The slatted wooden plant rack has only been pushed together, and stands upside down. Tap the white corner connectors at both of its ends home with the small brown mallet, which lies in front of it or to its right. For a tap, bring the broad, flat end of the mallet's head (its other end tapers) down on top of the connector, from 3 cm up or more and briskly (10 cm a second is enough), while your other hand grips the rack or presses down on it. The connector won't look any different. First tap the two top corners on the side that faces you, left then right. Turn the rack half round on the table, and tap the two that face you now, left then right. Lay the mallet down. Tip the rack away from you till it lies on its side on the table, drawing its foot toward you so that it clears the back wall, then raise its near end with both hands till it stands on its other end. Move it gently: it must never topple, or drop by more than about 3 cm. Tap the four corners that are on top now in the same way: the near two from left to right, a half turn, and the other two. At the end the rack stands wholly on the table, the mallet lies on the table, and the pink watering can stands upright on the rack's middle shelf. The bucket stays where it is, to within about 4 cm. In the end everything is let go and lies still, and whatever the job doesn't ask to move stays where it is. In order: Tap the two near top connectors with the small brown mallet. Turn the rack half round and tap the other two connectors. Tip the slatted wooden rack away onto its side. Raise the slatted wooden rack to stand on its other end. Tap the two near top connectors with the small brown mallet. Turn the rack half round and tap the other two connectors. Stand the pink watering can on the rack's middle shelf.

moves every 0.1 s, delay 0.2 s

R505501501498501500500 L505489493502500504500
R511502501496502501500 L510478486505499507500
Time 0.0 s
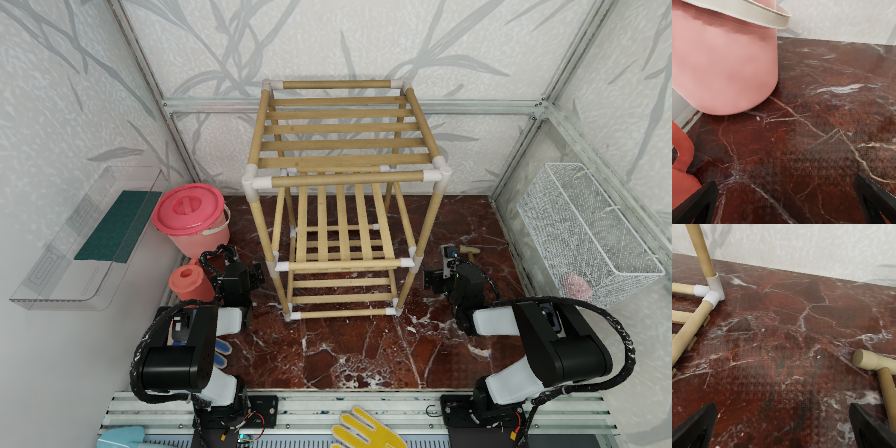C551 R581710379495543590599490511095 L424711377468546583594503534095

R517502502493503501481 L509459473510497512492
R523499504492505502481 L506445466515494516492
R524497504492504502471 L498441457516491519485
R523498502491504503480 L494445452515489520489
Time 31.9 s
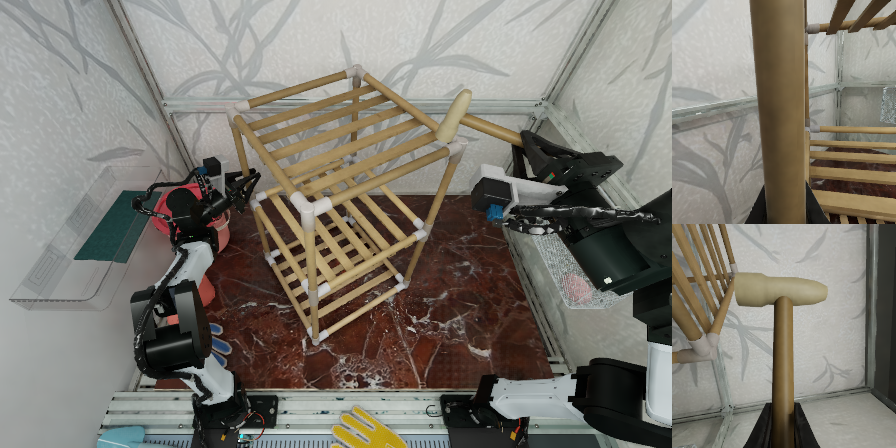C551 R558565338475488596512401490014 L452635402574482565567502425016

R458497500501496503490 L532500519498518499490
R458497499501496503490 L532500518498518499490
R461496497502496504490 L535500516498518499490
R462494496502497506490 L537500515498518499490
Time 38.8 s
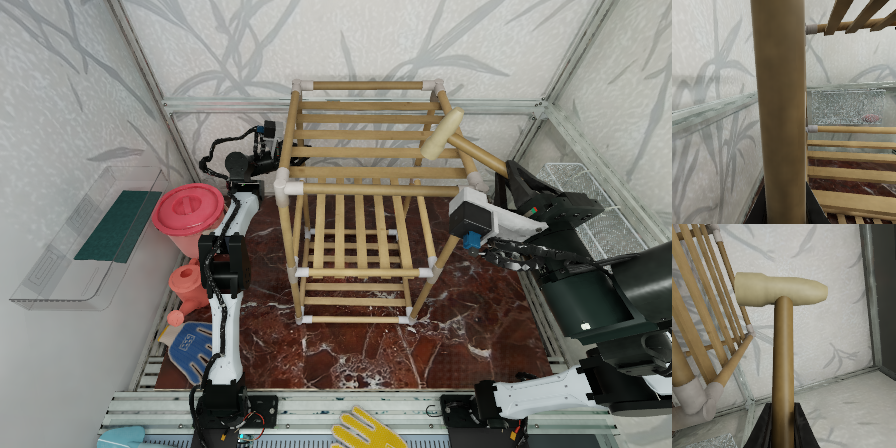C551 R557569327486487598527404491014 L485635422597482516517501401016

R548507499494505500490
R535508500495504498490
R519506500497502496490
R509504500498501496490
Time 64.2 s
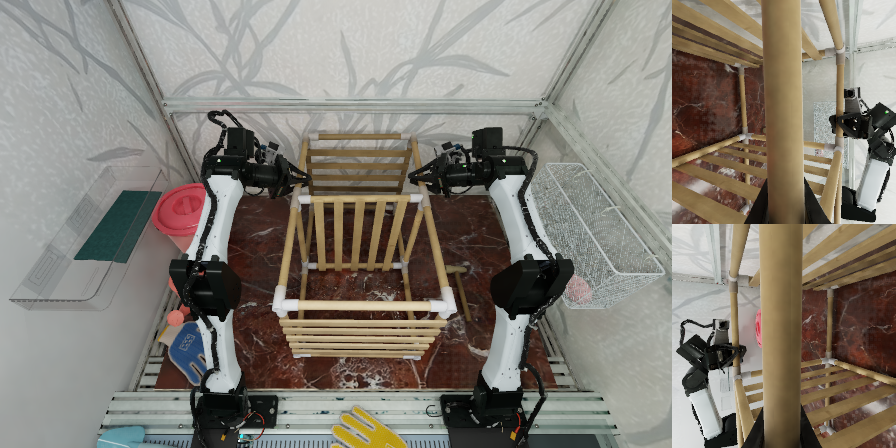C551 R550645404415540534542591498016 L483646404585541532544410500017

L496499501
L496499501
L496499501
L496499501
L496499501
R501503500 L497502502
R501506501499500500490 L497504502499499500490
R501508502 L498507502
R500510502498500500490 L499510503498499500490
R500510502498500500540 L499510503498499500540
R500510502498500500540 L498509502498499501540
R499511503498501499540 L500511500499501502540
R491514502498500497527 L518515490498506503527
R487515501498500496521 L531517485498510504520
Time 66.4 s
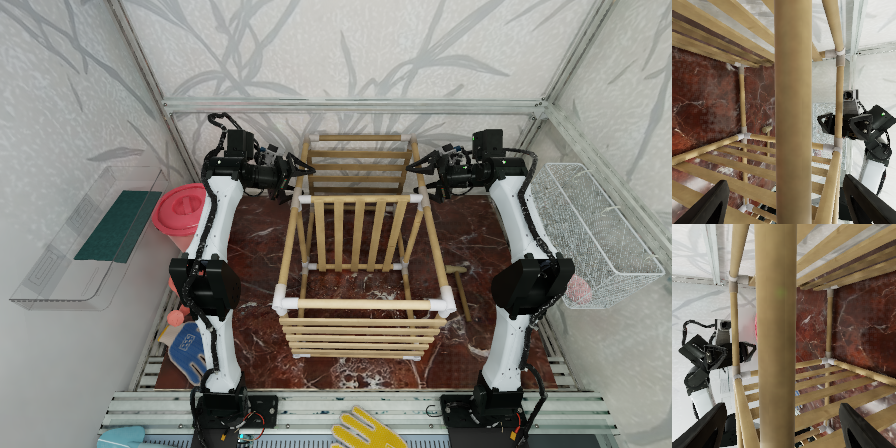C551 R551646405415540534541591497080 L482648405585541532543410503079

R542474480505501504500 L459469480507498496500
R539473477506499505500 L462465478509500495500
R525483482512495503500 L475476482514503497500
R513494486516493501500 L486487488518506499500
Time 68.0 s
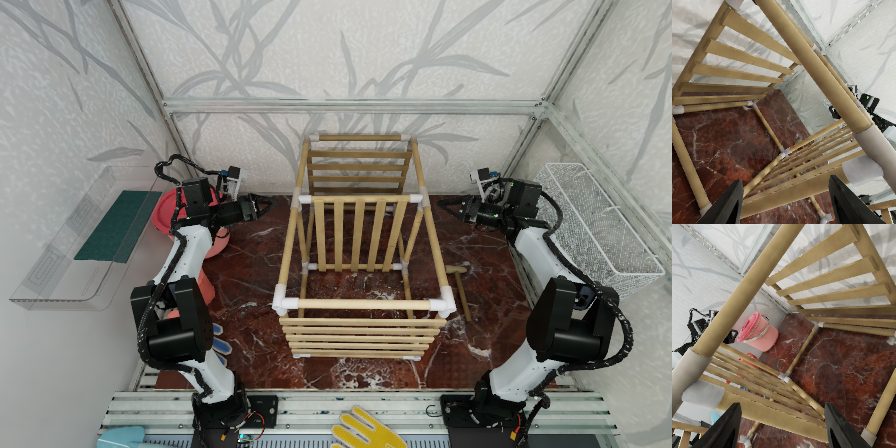C551 R571659393414517548545571555059 L459659394586517547544428446059

R499513483537495491500 L504508483540505509500
R498514484537495491500 L505509482540504509500
R496515484537496490500 L507510483540504510500
R494517484537497490500 L509512484539504510500
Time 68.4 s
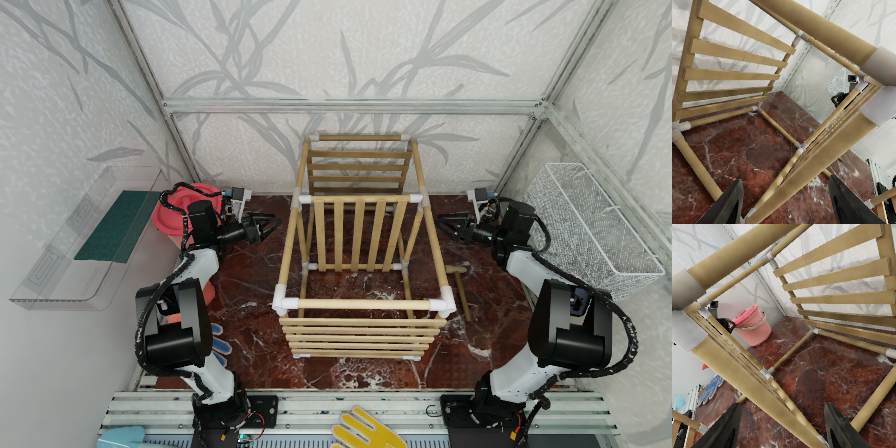C551 R570669388413510549547550573059 L461669389588510547545448427059

R492516487534497491500 L511512486536503509500
R490518489530497492500 L512515488532502508500
R486514494525498493500 L518511491527502507500
R480510496521498494500 L521506495524501506500
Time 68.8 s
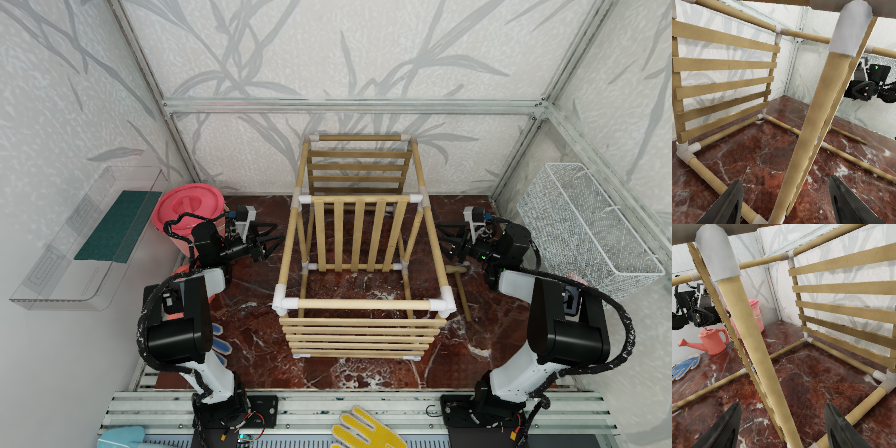C551 R569675383413502550549521584059 L463676383588502547546476415059

R485506499514499496500 L514500499517500504500
R493505502508500498500 L506499502511498502500
R500506504503502499500 L499499503506498501500
R502508505 L499501503503498500500
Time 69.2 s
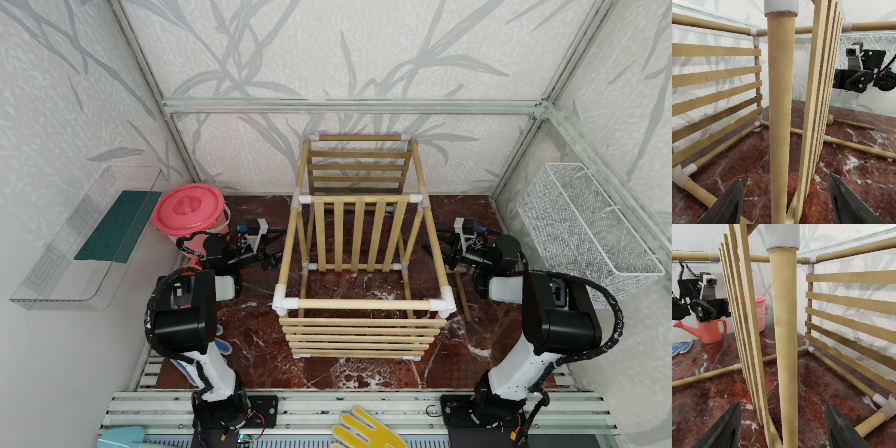C551 R563677380411497546546502589059 L469678380590498543543495410059

R501510504 L498503503
R501511504 L499503503
R501510503 L498504503
R500506502 L499502502
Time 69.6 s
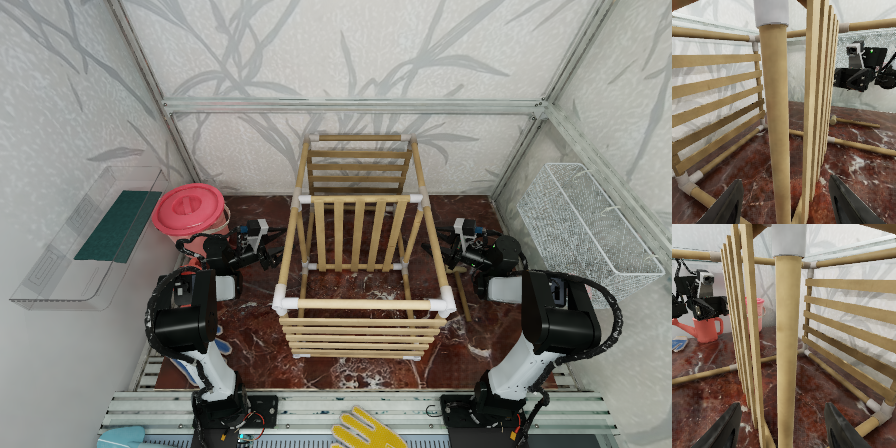C551 R563677380412496547547498588059 L469678380590497543543500410059

R500503501
hold
hold
hold
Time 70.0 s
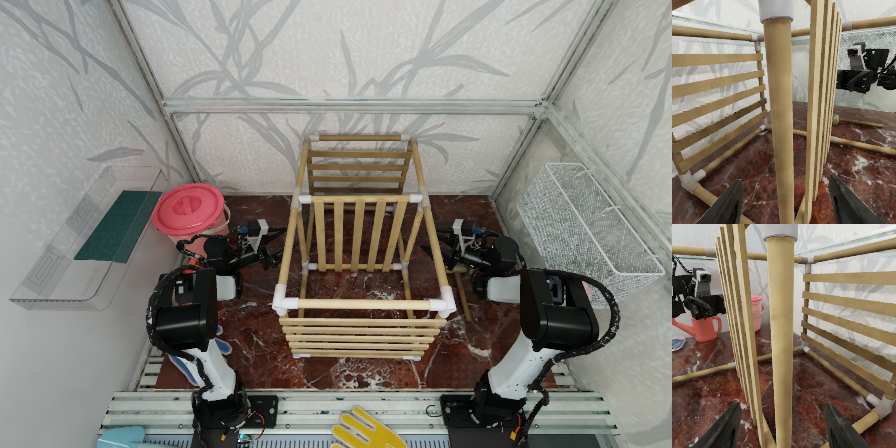C551 R563679381412497548548500588059 L469678381590496544544500410059

hold
hold
R489499506501500502500 L511500505501500499500
R478498511502500503500 L522499512502500498500
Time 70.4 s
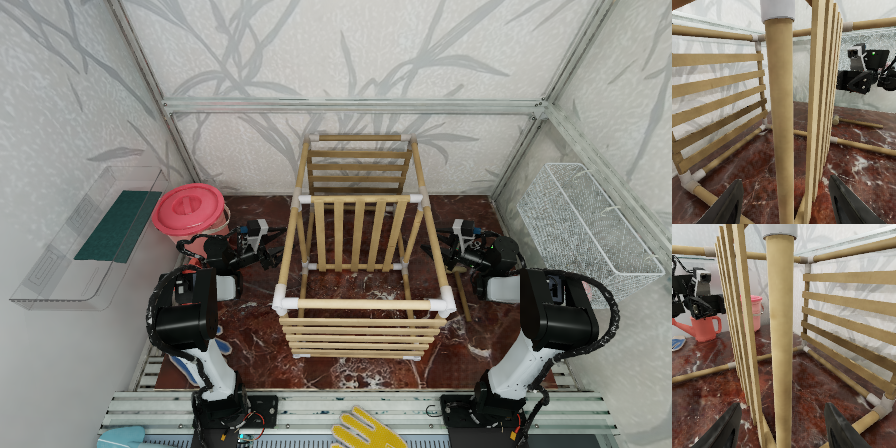C551 R563679381412497548548500588059 L469678381590496544544500410059

R472496515503500503500 L529498515502500497500
R475490517505501504500 L528493518504500497500
R483485516506502503500 L520487517506498497500
R488487515505503503500 L514486516506498498500
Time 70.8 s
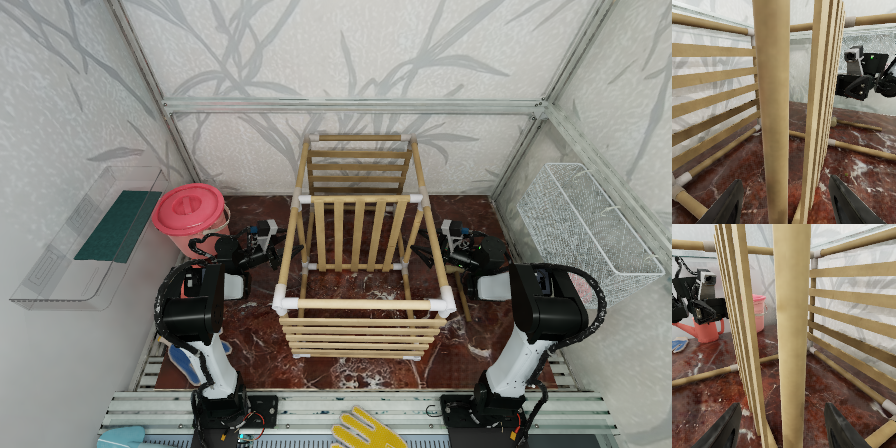C551 R556681383411496546546501589059 L476681383590496543543497410059

R492488511503503502500 L509487512505498499500
R495490509502502502500 L506488510505498499500
R499491506501501502460 L504490507504499500460
R500492505501501502460 L503492505503499500460
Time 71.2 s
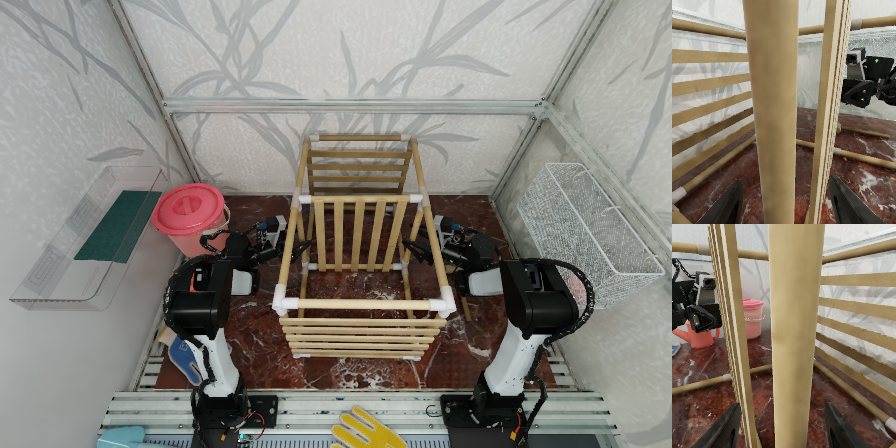C551 R551680386412493547547499588059 L480680386590493544544498410059

R501493504501501501461 L502492505503500500460
R500493503501500501480 L502492504503500500479
R499493501501499501485 L503492503502501499483
R499494501501499501485 L503493502501502499484
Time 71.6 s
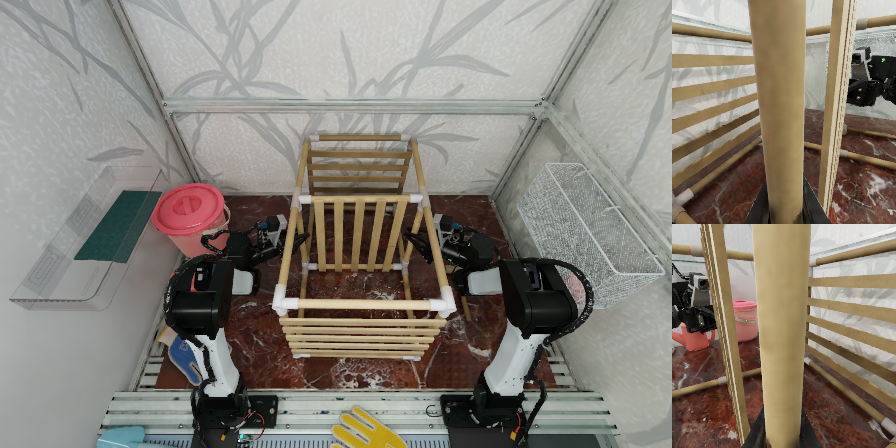C551 R551680387413493549549499587016 L480679387589493546546500411017

R499494501501499501485 L503493502501502499484
R502482498499499501490 L500481500498502499490
R505471496496499501490 L496470497496501499490
R505458496493499501490 L496457496492501499490
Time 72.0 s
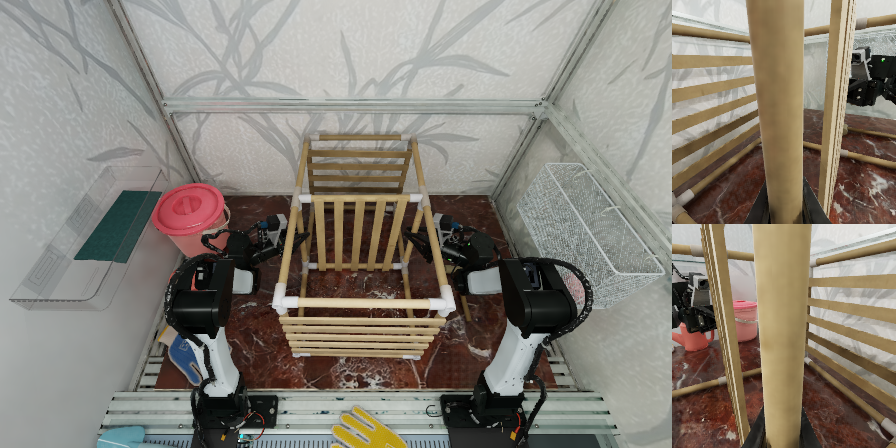C551 R551679388413493549549499587016 L480679388589493546546500411017

R504448494490499501490 L496446495490501499490
R502448495489498501490 L497445495489501499490
R502449495489498501490 L497447495489501499490
R502450495489498502490 L497448494489500499490
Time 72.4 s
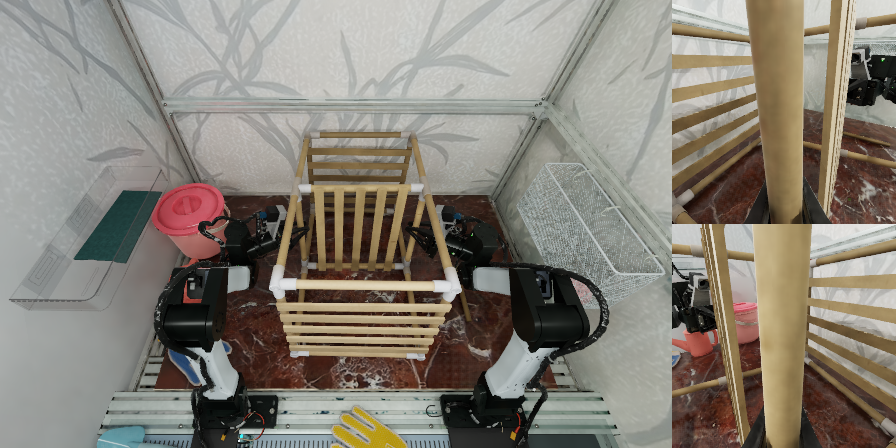C551 R551673388413498550549508587016 L481673388589498546546491411017

R502450493489498502490 L497448493488500499490
R502450493487498502490 L497447492487500499490
R501449492486498502490 L497447492486500499490
R501450492485498502490 L497448491484500499490
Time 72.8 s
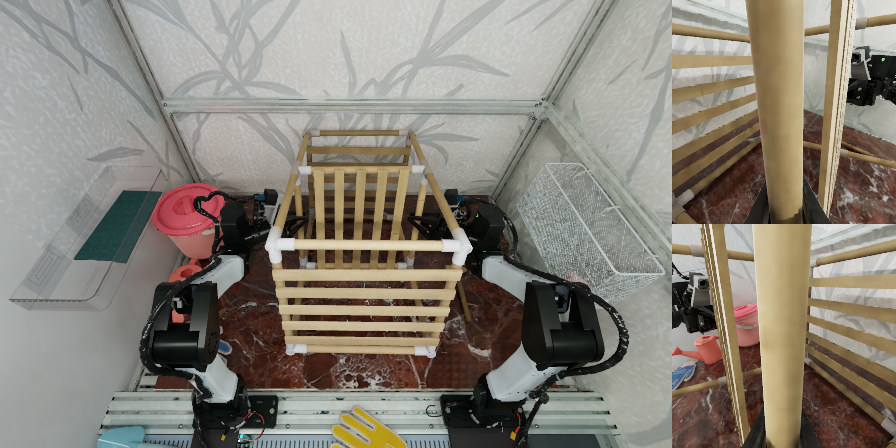C551 R551664389413506549549523584016 L480664389589506546546477414017

R501451490484498501490 L497449489484500499490
R501453488483498501490 L496451488483500499490
R501455487482498501490 L496453486482499499490
R501459487482499502490 L496457487482500499490
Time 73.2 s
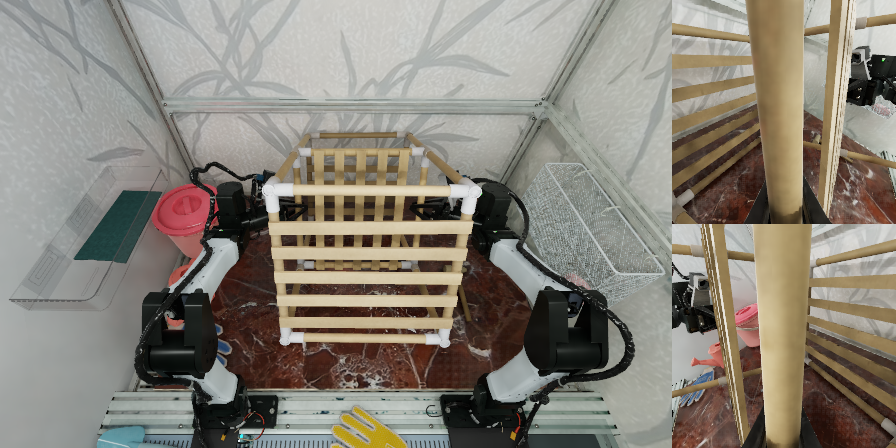C551 R551656391413515546548539578016 L480655391588515544547460421017

R501462489482499502490 L497460489482500499490
R501470491482499502490 L497468492482500499490
R502478493480499501490 L497476493480500499490
R502485492479499501490 L497484492479500499490
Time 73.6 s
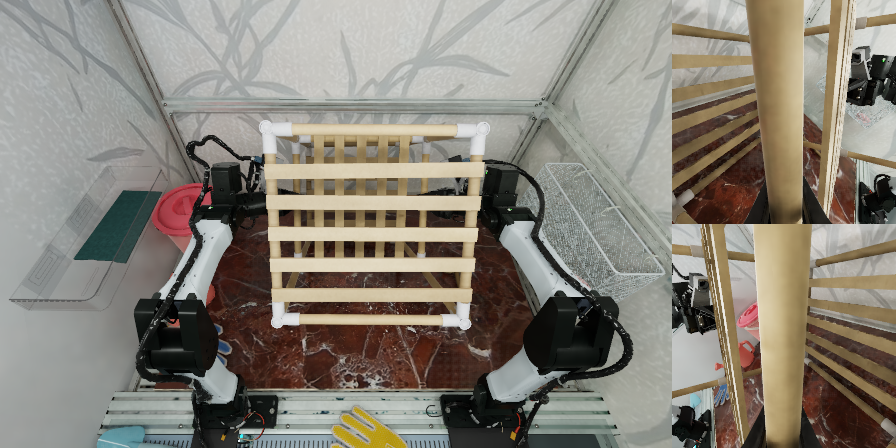C551 R551647390413524542548556568016 L480645389588525540547444432017

R502487491479499501490 L497486492479500499490
R501490490480499501490 L497489491480500499490
R501490489481499501490 L497490491482500499490
R502493489482500501490 L497493490483500498490
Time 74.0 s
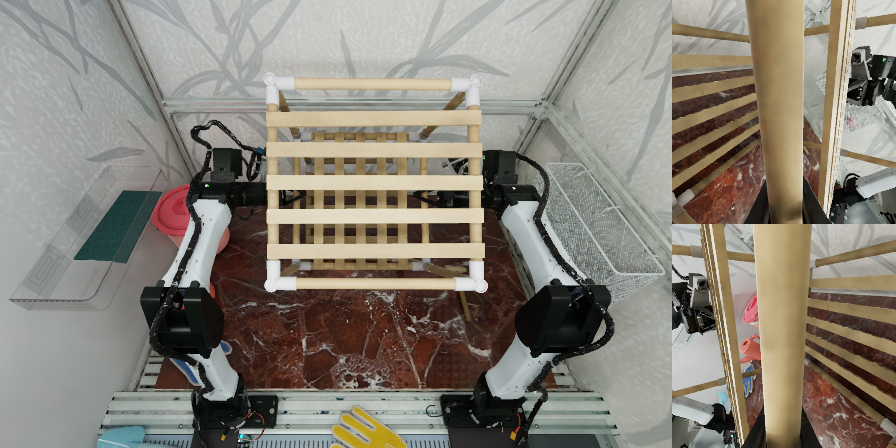C551 R551646390413534534548571551016 L480644390588535533548429449017

R502496489483500501490 L497495491483500498490
R502499489483500502490 L497498491483500498490
R502500490484500502490 L497500492484500498490
R502504491484499502490 L497504491484500498490
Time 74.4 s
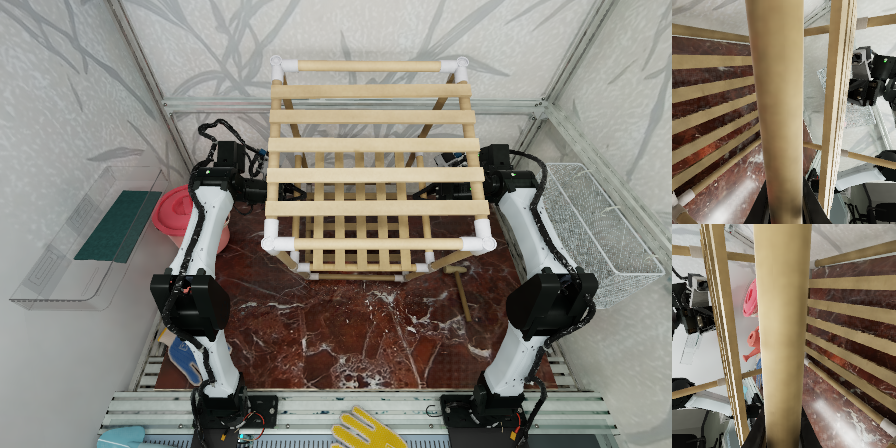C551 R551649390413541526548581534016 L480647390588542525548419466017

R501507491485499502490 L497507491485500498490
R501510491487499502490 L497510491486500497490
R501510491489499502490 L497509491489501497490
R501503491493500502490 L498502492493501497490
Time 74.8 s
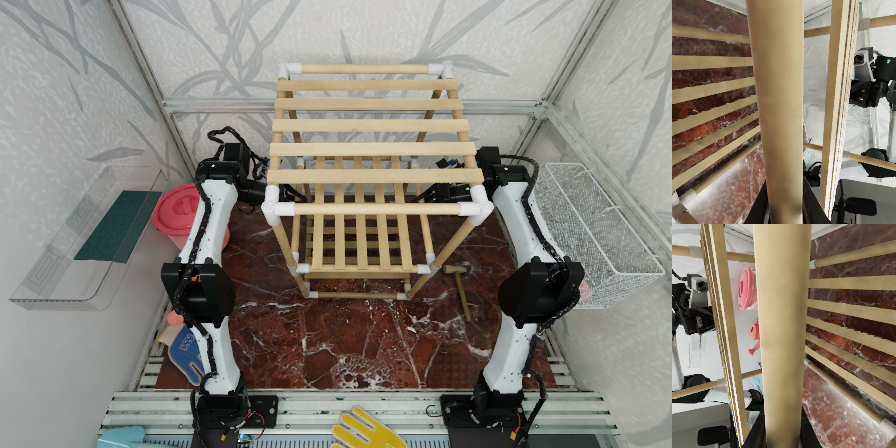C551 R551655390413546518548586517016 L480654390587547517549415483017

R502501492495500502490 L498500493495501497490
R501500493497499503490 L498498493496501497490
R501500494497499503490 L497498493497501497490
R501501494497499503490 L497499493497501496490
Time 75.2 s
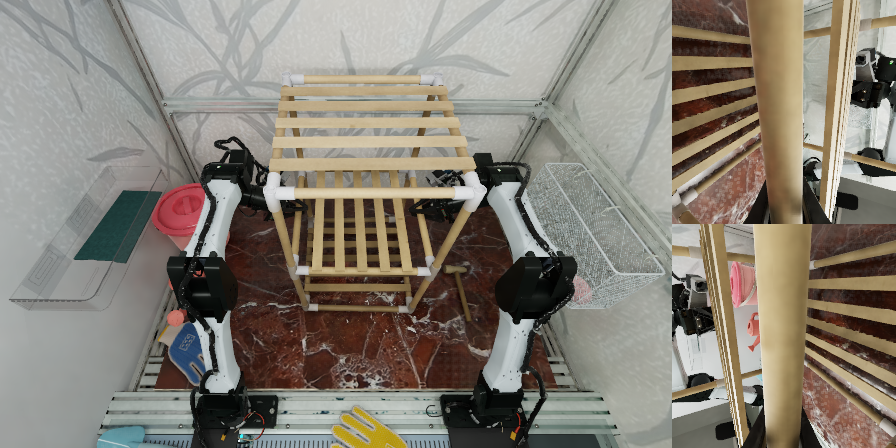C551 R551661389413548513549587506016 L480660390587549511550413493017

R501501494497499503490 L498500493497501496490
R501502494497499503490 L498500493497501496490
R501502494497499503490 L498502494496501496490
R502503494496499503490 L498503494496501496490
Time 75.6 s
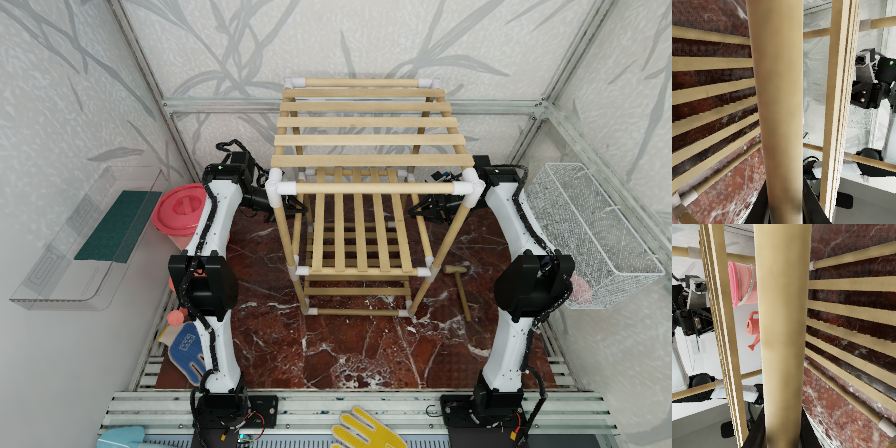C551 R551663389413549511549587503016 L480661390586549510550413497017

R502501494497499503490 L498501494497501496490
R502499494499499503490 L498499494499501496490
R502496494500499503490 L498496494500501496490
R502494494501499503490 L498494495501502496490
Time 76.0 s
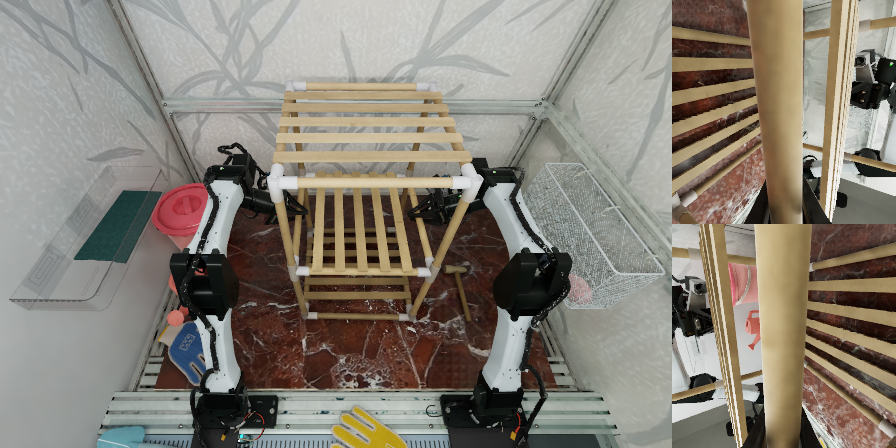C551 R551666389413549510549587499016 L480664390586550508550413501017

R502494494501499503490 L498494495501502496490
R502494494501499503490 L498494495501502496490
R501494494501499503490 L498494495501501496490
R501494494501499503490 L498495495501501496490
R501494495501499503490 L498495495501501496490
R501494496501498503490 L498495496501501497490
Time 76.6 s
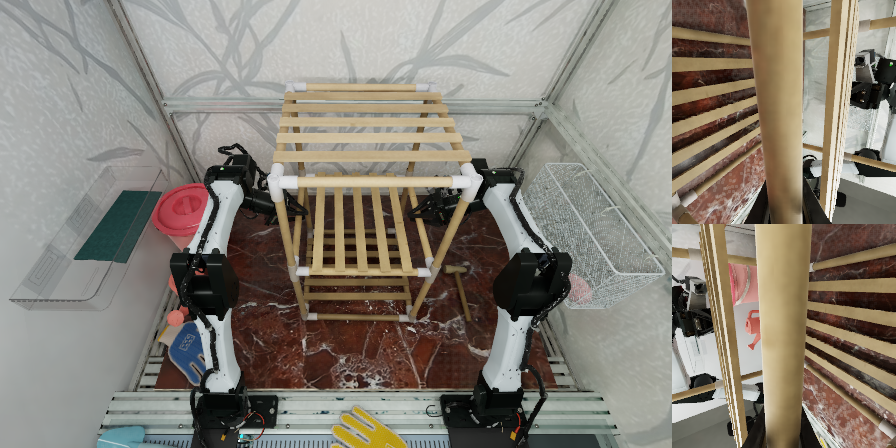C551 R551666388413549509549587499016 L480664389586550508550413501017

R501495496501499503490 L498495497
R501495497 L498495498
R501495498 L498495499
R501495500 L498495499
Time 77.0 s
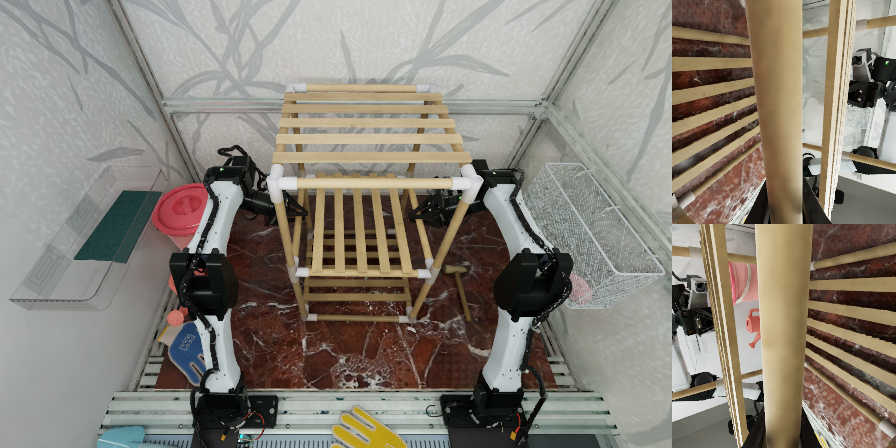C551 R551666387413548509548587499016 L480664389587548507548412501017

R501495500 L499495500
R501495501 L498496500
R501495502 L498496500
R501495502 L499496500
